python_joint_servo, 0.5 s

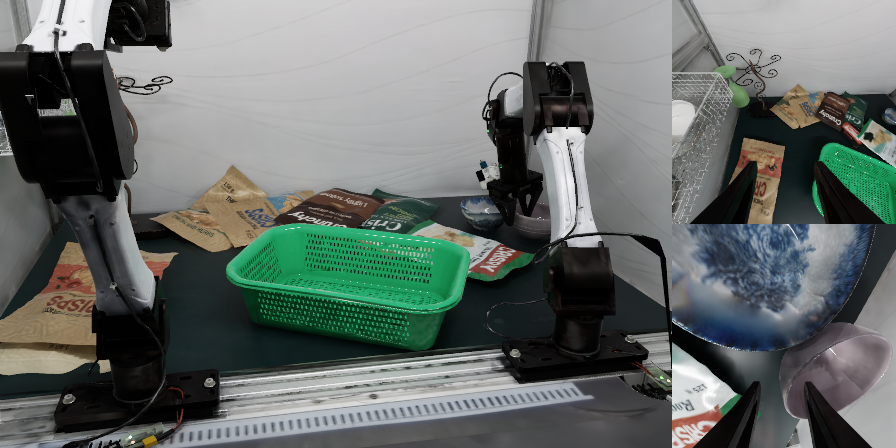R joints -12 132 111 -64 12 -27, 450 -432 62, 4 -23 -97, 25 -94 24, 43. L joints -4 65 102 -68 0 0, 277 293 441, 85 -4 -52, -5 -100 0, 56. Camera -674 168 507, 92 -16 -36, -17 -98 0
right.servo_j([-0.205, 2.296, 1.933, -1.123, 0.214, -0.468])
right.gripper.move(0.043)
left.servo_j([-0.070, 1.140, 1.775, -1.186, -0.006, -0.003])
left.gripper.move(0.056)

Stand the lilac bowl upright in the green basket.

right.servo_j([-0.206, 2.298, 1.874, -1.048, 0.215, -0.471])
right.gripper.move(0.042)
